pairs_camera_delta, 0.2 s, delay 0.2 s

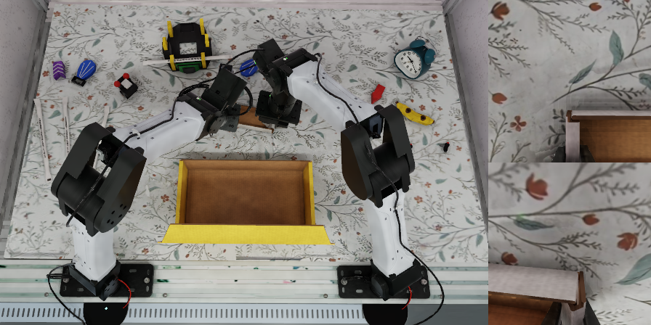R 70 -98 930, -12 35 93, 97 22 4, 16. L -56 -125 929, 7 -18 98, 98 20 -4, 9. Camera 867, 1 -31 -95

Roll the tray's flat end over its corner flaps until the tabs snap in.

R: position x=+7 y=-5 z=-6 rotation rx=-1.2 ry=+5.8 rz=-1.0 grip=-8 | L: position x=+3 y=+4 z=+1 rotation rx=-1.1 ry=+0.3 rz=+1.0 grip=-7
